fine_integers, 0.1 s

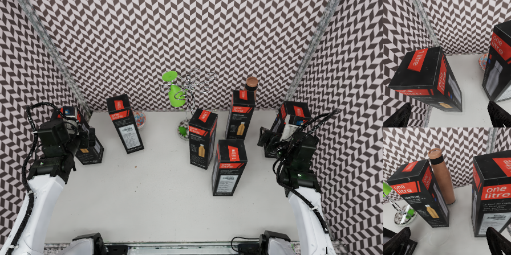R 353 -344 293, 95 -1 -31, -9 -97 -23, 95. L 363 385 311, 86 28 -41, 19 -95 -26, 95. Camera -102 -38 888, 63 0 -78, -1 -100 -1
35345,-34431,29260,-24213,3119,-17553,9460,36277,38455,31120,-24001,-318,-14732,9460

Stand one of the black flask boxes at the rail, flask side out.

32635,-31979,31664,-24545,3399,-15347,9460,36768,40073,32521,-24456,257,-12978,9460
